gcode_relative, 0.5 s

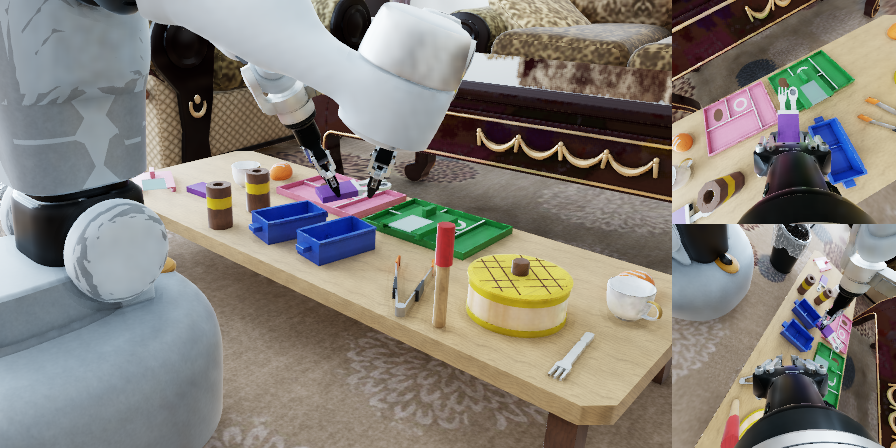R 404 -232 375, 20 44 -88, 84 38 38, 21. L 561 -5 287, 44 -11 -89, -48 -87 -13, 52. Camera -434 -880 733, 70 61 -37, 66 -75 1

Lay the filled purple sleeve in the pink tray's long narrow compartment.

T1 G91 G1 X0.1 Y0.2 Z0.1 A0.0 B0.0 C0.0 S21.0
T2 G91 G1 X97.9 Y32.9 Z-33.7 A-2.9 B8.7 C20.4 S11.0
